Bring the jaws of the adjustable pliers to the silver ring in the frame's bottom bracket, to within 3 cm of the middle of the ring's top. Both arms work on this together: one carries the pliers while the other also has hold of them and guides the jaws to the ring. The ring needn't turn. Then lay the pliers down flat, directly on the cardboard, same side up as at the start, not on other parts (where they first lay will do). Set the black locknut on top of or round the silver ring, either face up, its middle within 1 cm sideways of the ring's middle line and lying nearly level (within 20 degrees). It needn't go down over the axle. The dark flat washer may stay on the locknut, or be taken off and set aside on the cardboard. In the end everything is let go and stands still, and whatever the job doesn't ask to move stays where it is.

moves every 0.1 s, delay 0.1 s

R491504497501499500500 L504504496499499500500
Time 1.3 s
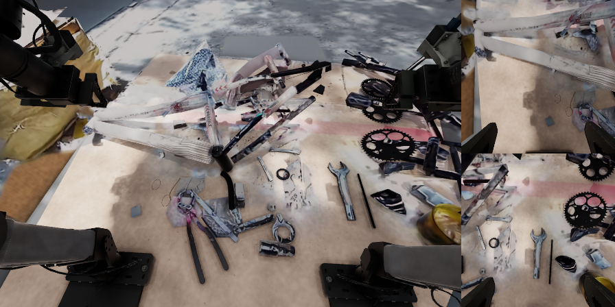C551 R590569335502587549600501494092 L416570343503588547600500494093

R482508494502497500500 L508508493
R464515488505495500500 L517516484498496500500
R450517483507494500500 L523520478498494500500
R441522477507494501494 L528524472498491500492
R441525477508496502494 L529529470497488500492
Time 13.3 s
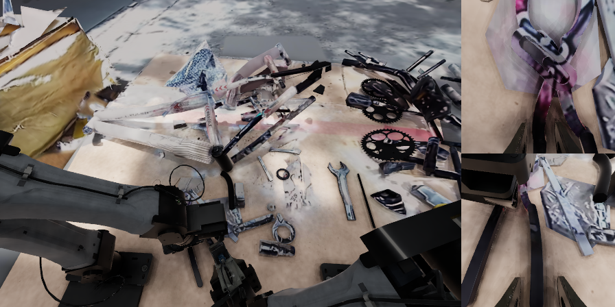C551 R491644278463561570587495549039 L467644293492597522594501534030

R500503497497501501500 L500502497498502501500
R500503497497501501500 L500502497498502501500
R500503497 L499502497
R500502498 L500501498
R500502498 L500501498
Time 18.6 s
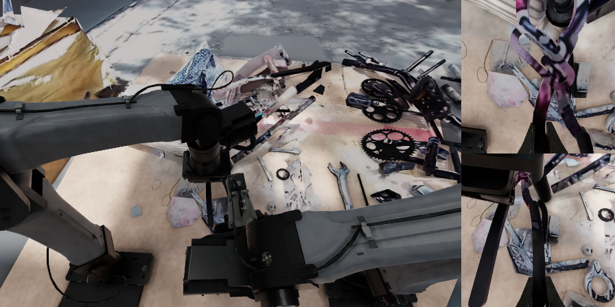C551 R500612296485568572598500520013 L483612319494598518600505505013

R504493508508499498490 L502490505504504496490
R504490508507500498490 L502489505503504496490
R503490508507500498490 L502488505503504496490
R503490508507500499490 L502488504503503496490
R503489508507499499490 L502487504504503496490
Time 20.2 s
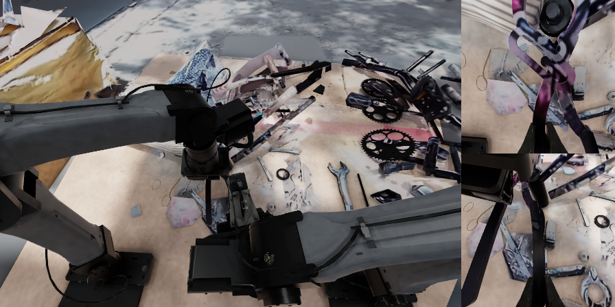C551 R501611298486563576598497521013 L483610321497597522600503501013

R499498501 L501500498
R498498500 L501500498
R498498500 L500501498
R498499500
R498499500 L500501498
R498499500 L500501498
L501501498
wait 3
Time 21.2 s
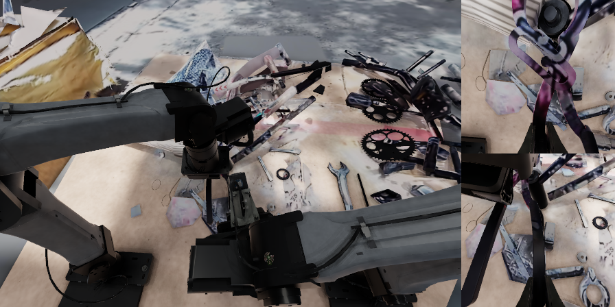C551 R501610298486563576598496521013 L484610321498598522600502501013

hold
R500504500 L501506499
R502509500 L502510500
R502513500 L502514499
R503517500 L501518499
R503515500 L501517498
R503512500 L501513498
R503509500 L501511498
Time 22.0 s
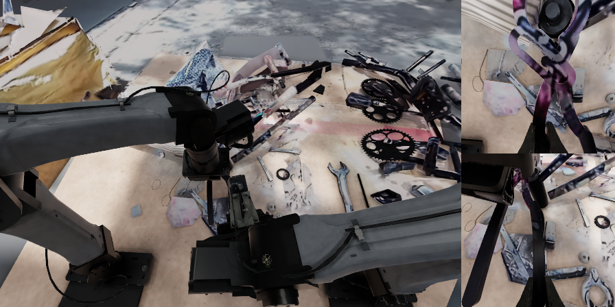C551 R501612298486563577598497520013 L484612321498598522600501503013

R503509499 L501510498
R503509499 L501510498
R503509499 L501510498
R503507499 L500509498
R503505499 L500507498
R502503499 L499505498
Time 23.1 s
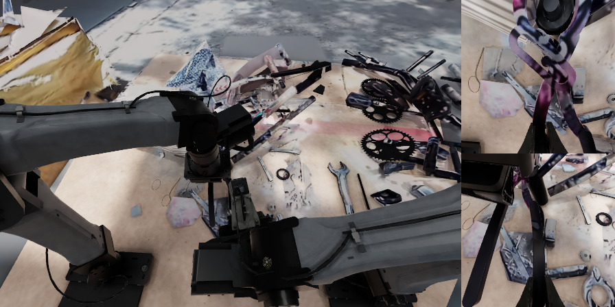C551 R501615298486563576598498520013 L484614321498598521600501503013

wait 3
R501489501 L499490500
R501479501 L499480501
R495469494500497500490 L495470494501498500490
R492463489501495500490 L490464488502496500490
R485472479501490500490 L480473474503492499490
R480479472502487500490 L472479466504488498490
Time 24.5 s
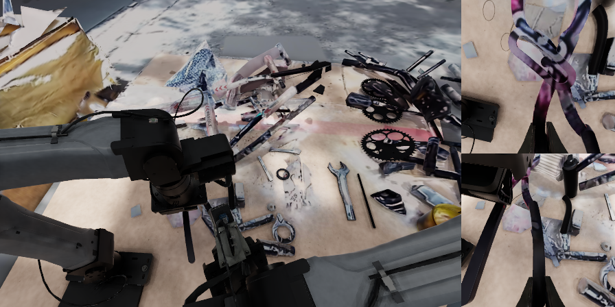C551 R491613279468564570591501541013 L469612298491598518598505521013

R491549490503493498490 L487548486503490498490
R496550496503494497490 L493549492503491498490
R500548499503495497490 L497547496503493498490
R503541502503497498490 L501541501503495498490
R505538504503499498490 L504537504503496499490
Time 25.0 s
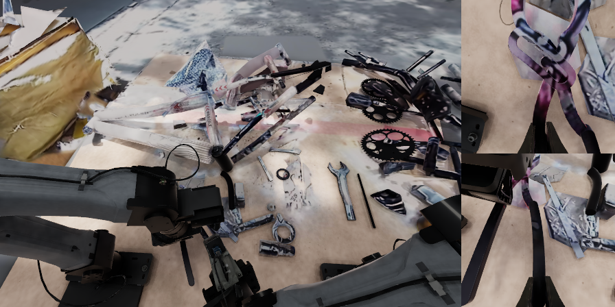C551 R489635276463564567588500548013 L465635293491598519596503529013

R505527504 L505526506503498499490
R505519505 L504518506503498499490
R504513505 L504511507503498500490
R504512505 L504510507502498500490
R503508505 L503505507503498499490
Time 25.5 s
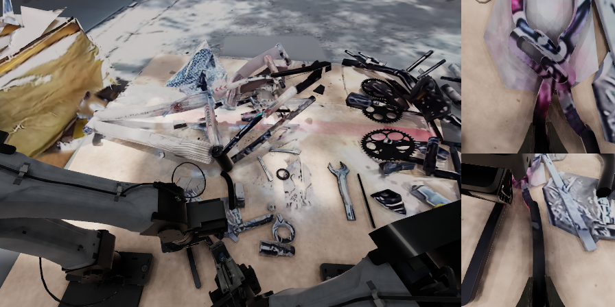C551 R491645276463564567587500549013 L467644293491598519595504530013

R503504505 L502503506503499499490
R503504505 L502502506
R503504505 L502502506
R503504505 L502502507503499499490
R503504505 L502502507503499499490
R503504505 L501502506
R503504505 L501502506
R503504505 L501502506
R503504505 L501502506
R503504505 L501502506
R503504505 L501502506
R503504505 L501502506
R503504505502501498540 L501502506502499500524
R503504505502501498540 L501502506502499500524
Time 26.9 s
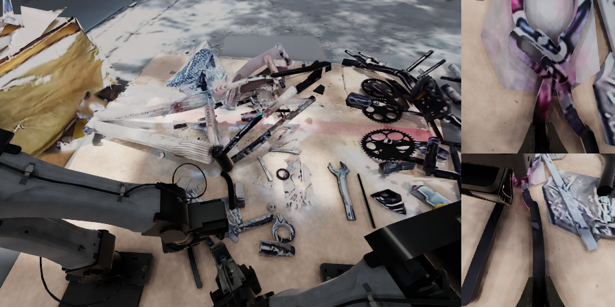C551 R491645277462563568587500549026 L467644293492598518595502530018

R503504503501500498532 L500501506503499500518
R500500500500500500507 L500500500500500500500
R500500500
hold
hold
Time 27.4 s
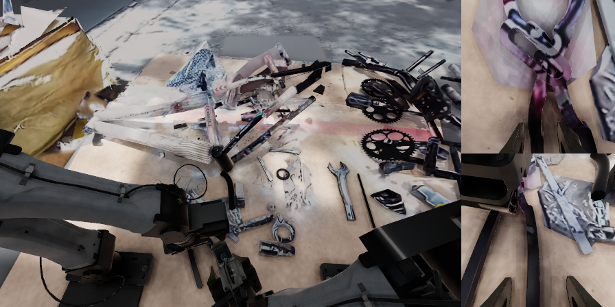C551 R491645278464561570588498547057 L468644292493598517595502530036

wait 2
R495491497499500502500 L504492503501500498500
R490482496498500504500 L508485505501500496500
R490475496498500505500 L507478507502500495500
R489468496498500506500 L506471512503499496500
R490462496498500505500 L502466514504500497500
R492460497498500504500 L500464516504499499500
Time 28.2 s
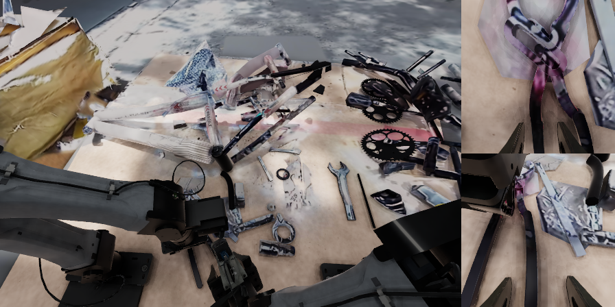C551 R492638278465561571588496547057 L468638291494599514596502529036

R496454503498498503500 L496455514504500499500
R501448509497496503500 L493448513505501499500
R515459527495488499500 L477447513508507498500
R528476541493479493500 L461450514512513498500
R542494550493472486500 L452454516515516499500
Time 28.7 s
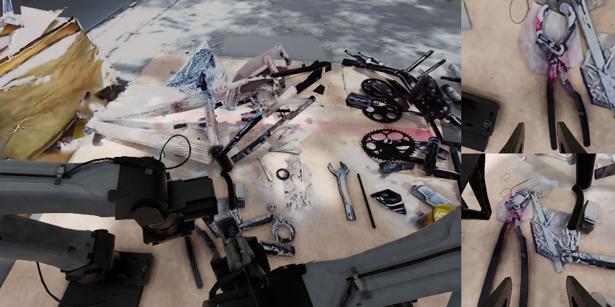C551 R498623290460562568587503548057 L459622291493599515597504524036

R543503546493466482500 L451458519517517500500
R537504540492461482500 L457466520516514501500
R532503536491457484500 L464470519515513502500
R529502534490454487500 L474475517513510502500
R525499532489452490500 L482479516512507502500
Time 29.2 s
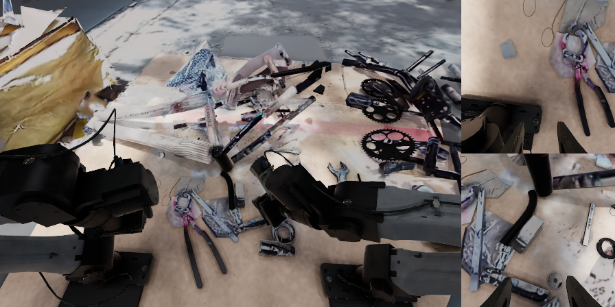C551 R524626317465579550575491566057 L442610293499596526600499506036

R516487536491451496500 L489484515510504501500
R512480542494452500500 L492487514509502501500
R511479544496454503500 L494488513508500501500
R511481544499458504500 L495489512507500501500
R505490538502465506500 L495489511507499500500
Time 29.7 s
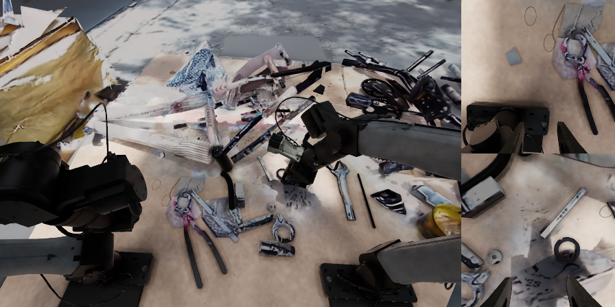C551 R541628337463592513540503592057 L440609294500596529600500502036

R502500531505471506500 L495489511507499500500
R495511517504480506500 L496491509506499500500
R491518508503486507500 L497494507505499501500
R488515504503491507500 L498497504503499501500
R490514497500494507500 L499499502
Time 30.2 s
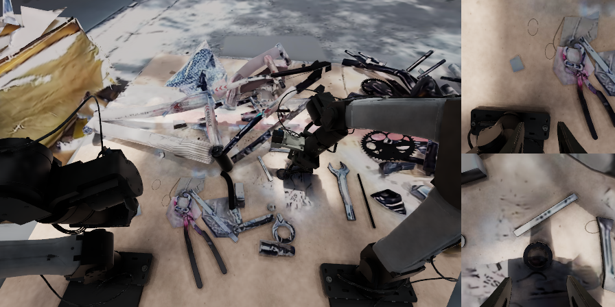C551 R543634344461591510523499597057 L439606296499594534600500502036

R491508494498496506500
R491501495499497506500
R490497496499497506500
R490496497499497506500
R490496497499497507500
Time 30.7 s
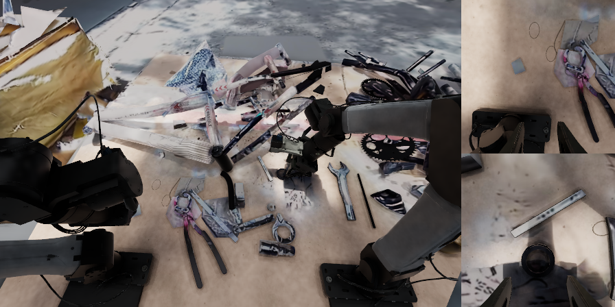C551 R543637344460591509521500598057 L439606297499594535600500503036

R490496497499497506500
R491497497499498506500
R494498498499498504500
R496499499
hold
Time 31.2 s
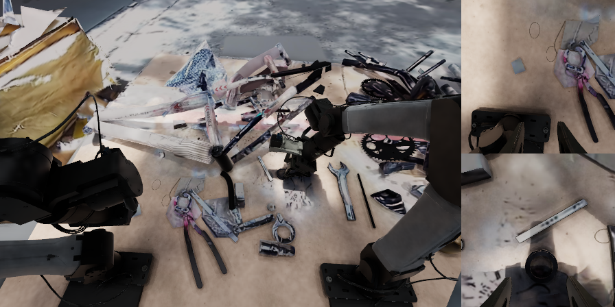C551 R541636343455589507519502598057 L439606297499594535600500504036

hold
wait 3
R501503502
R501507503
R501511503
R501513504502501499500
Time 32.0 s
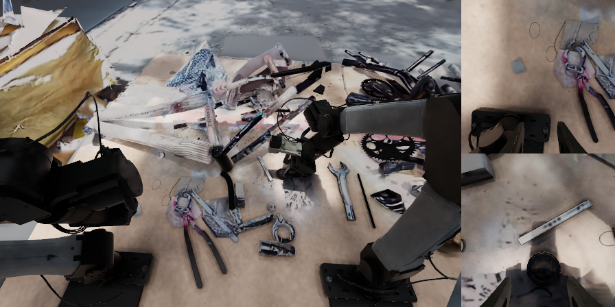C551 R541638343455589507519502598057 L439606297499594535600500504036

R501514502
R502516498
R503516497
R503515498
R503513498
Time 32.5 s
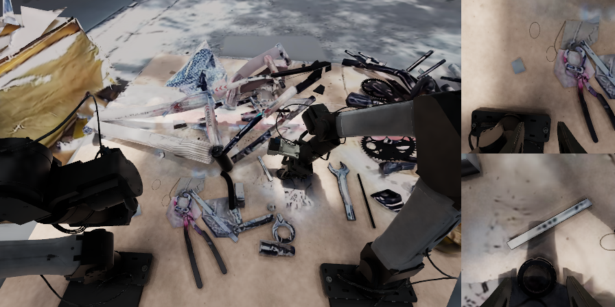C551 R540643345455589508519500598057 L439606297499594535600500504036

R503512498
R503510497
R503507497
R503505497
R503505498
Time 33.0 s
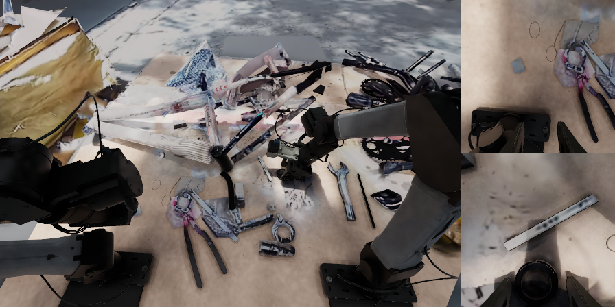C551 R540644345455589508519501598057 L439606296499594535600500504036

R503505498
R503505498
R503504498
R502503499
R502502500
R502501500
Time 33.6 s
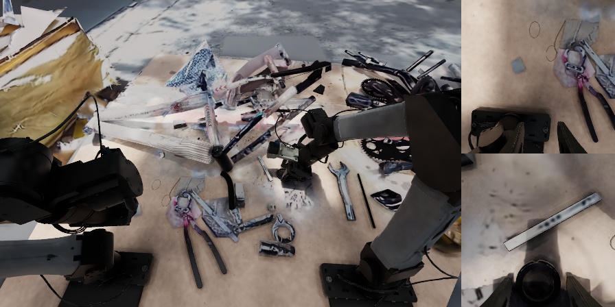C551 R540645344455589508519501598057 L439606296499594535600500504036

R502501499
R502501499
R502501499
R502501499
R502501499
R502501499
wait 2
R501501499500501500495
R501501499500501500495
R501501499499501500494
R501501497499500499494
R500500498499500500494
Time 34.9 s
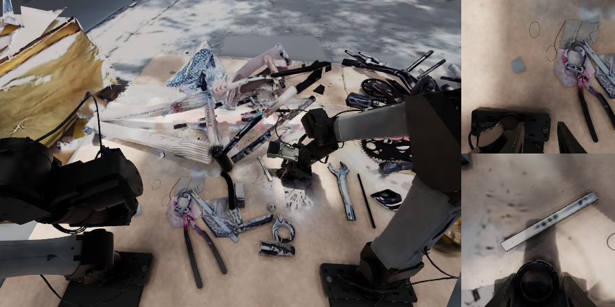C551 R541645345455589510520499598049 L439606296499594535600500504036

R500500498499500500494
R499500498499499500494
R499500499499499500494
R499500499499499500495
R499500499499499500495
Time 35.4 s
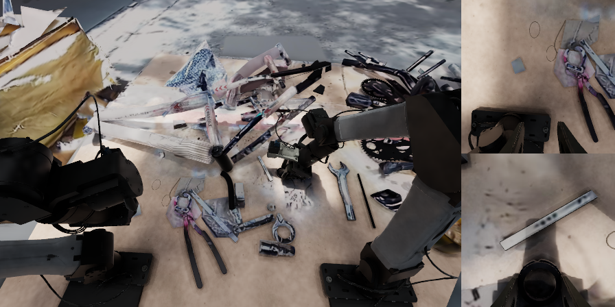C551 R541645345455589510520499598044 L439606296499594535600500504036

R498486503502499501507
R497471508504499501500
R495455510506499501500
R491439517509499503500
R476430518512503505500
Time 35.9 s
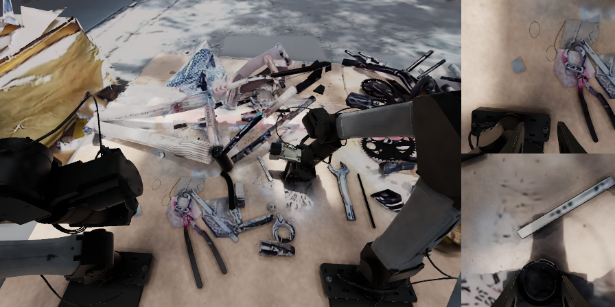C551 R543637341459591504522505598044 L439606296499594535600500504036

R463432513511508505500
R448437502507512505500
R440440498505516505500
R438440499505519505500
R438439499504522505500
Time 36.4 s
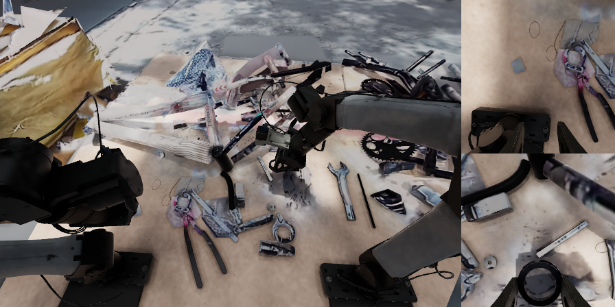C551 R526622337462592510531502595044 L439606296499594535600500504036

R439443504506522505500
R439447509508521505500
R441458515511515501500
R443470519512510497500
R445479524514506494500
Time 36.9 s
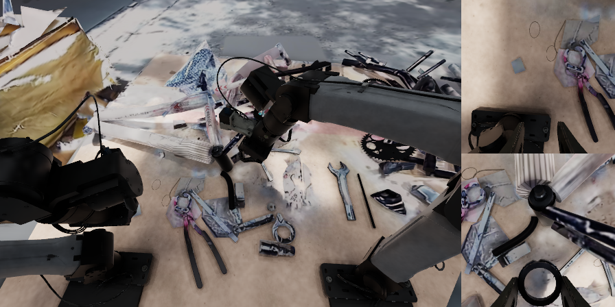C551 R504609338469592523547494588044 L439606296499594535600500504036

R446481527516503494500
R450484527517502495500
R455486525517501495500
R470493519513500498500
R481499515509500502500
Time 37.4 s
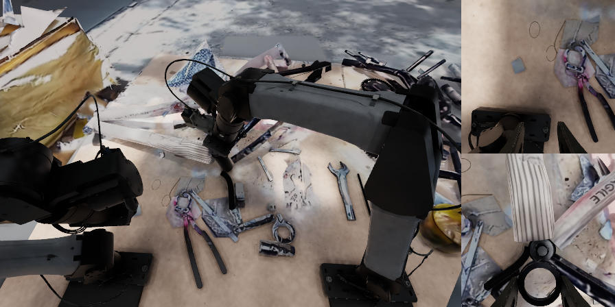C551 R488611345483592536545475586044 L439606296499594535600500504036

R488500512507500505500
R493504508504499504500
R495502504502499503500
R492495503503498504500
R490491504503498505500
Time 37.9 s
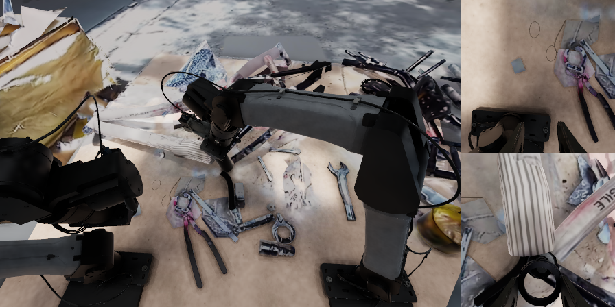C551 R487614347483590539546472584044 L439606296499594535600500504036

R491491503503498504500
R491490504503498505500
R491490504503498505500
R493491502502498503500
R495492500501499502500
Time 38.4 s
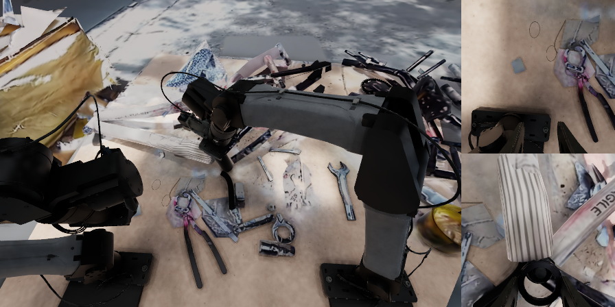C551 R486614348481590540546472584044 L439606296499594535600500504036

R495493500501499502500
R496493501
R497493501
R497493501
R497493501
R497493501
R498495501
R499496501
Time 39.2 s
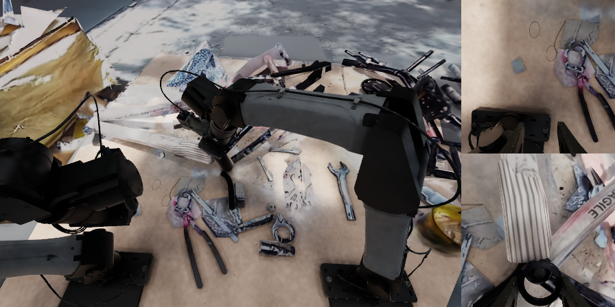C551 R486613348480589541546471584044 L439606296499594535600500504036

R500498500
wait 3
R501501500
R501504500
R502507499
R504511498
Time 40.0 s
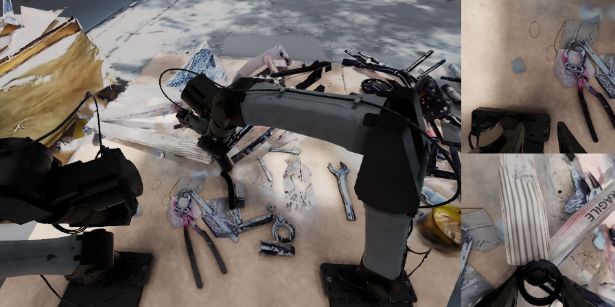C551 R484612349478588543547471583044 L439606296499594535600500504036

R506515496
R507518495498499498500
R507517496498499498500
R508515496498500497500
R508512496498500498500
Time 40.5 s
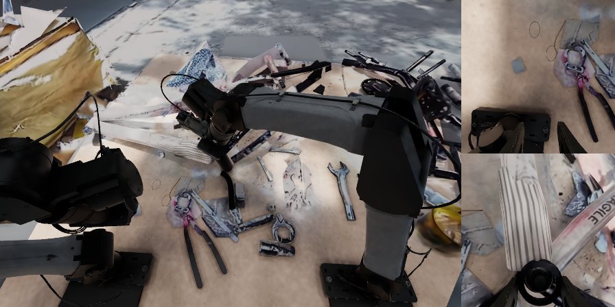C551 R484614349478587543547471584044 L439606296499594535600500504036

R508511497498500498500
R508510496498500497500
R507509497498500497500
R507509497498500498500
R507509497498501498500
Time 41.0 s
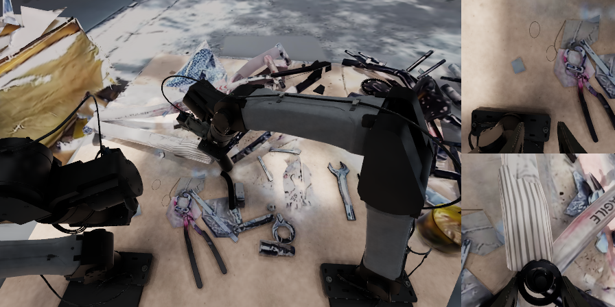C551 R485615349477588543546471584044 L439606296499594535600500504036

R506508498
R504505499
R503503499
R502502499
hold
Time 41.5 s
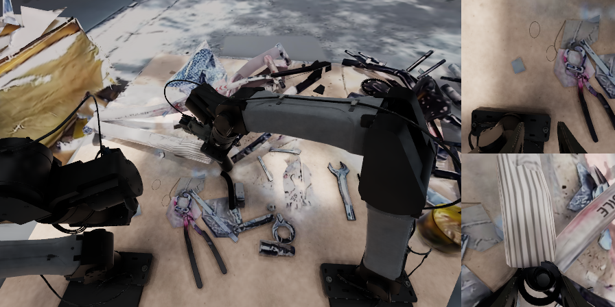C551 R486617348479589541546471584044 L439606296499594535600500504036

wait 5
R501502501
R502504502
R502505502
R502505501
R500504501
R500504501
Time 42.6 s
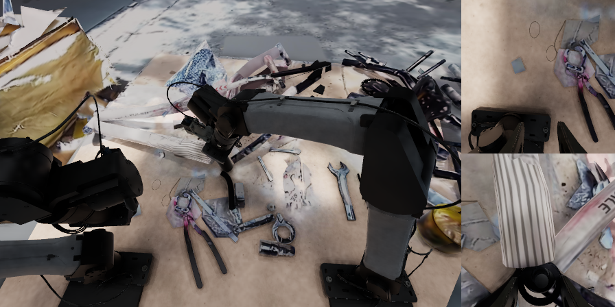C551 R487618349479588542547471584044 L439606296499594535600500504036

R500505502
R500506502
R500507503
R500508504
R500508504
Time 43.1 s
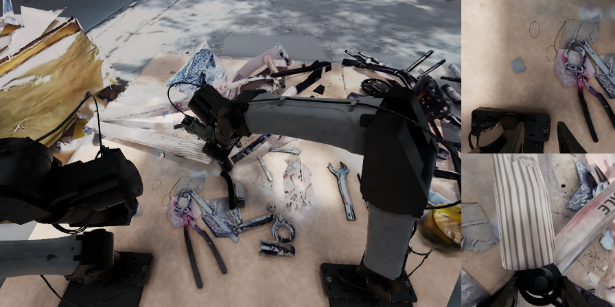C551 R487618349478588542547472584044 L439606296499594535600500504036

R500508503
R500508502
R500508502
R500508502
R500508502
R500508502
R500508501
R501507501
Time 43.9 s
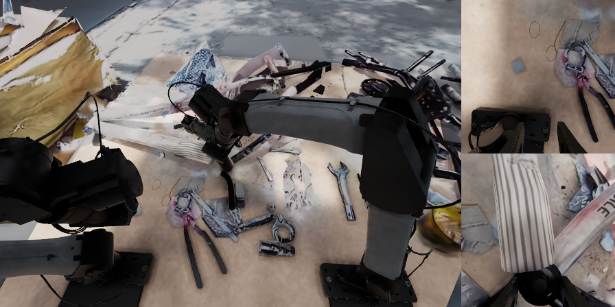C551 R487619349478588542547472584044 L439606296499594535600500504036

R500504501
R500503500
R500503500
R500503500
R500503500
R500503500
R500502500
R500502500
R500502500
R500502500
R500502501
R500502500500500499514
R500502501500500499514
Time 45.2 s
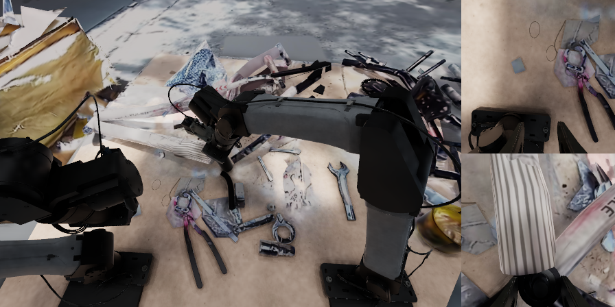C551 R487621349479589541546472584050 L439606296498594535600500504036

R500498501500500500508
R501497504
R501497504
R501497504
R499487503
R496478502
R496466497501502503500
